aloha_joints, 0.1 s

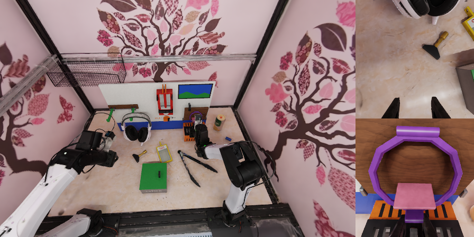R joints 17 104 47 40 16 4, 482 -205 120, 95 0 -30, 1 -100 3, 20. L joints -11 64 58 -56 2 3, 259 244 172, 45 -12 -88, -26 -97 0, 38. Camera -73 -51 817, 66 -4 -75, -5 -100 1
[-0.193, 1.115, 1.013, -0.985, 0.043, 0.049, 0.41, 0.299, 1.818, 0.812, 0.690, 0.286, 0.064, 0.22]

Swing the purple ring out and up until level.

[-0.193, 1.115, 1.013, -0.985, 0.043, 0.049, 0.42, 0.325, 1.625, 0.819, 0.242, 0.300, 0.131, 0.19]
